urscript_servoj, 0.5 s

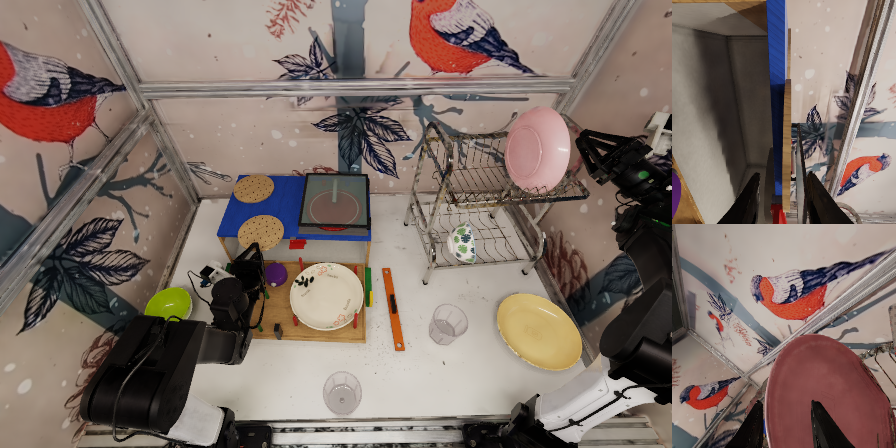R joints -35 103 86 47 -66 76, 464 -441 439, 82 54 20, 49 -47 -74, 31. L joints -7 91 18 71 -4 -90, 394 267 162, 100 -5 -5, 5 -1 100, 32. Camera -48 61 797, 64 0 -77, -1 -100 -1
servoj([-0.6102, 1.7954, 1.4994, 0.8140, -1.1468, 1.3231]) # right
rq_move(168) # right
servoj([-0.1283, 1.5886, 0.3114, 1.2352, -0.0681, -1.5700]) # left
rq_move(164) # left

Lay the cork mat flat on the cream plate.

rq_move(166) # right
servoj([-0.1238, 1.6197, 0.3322, 1.2526, -0.0600, -1.5700]) # left
rq_move(165) # left
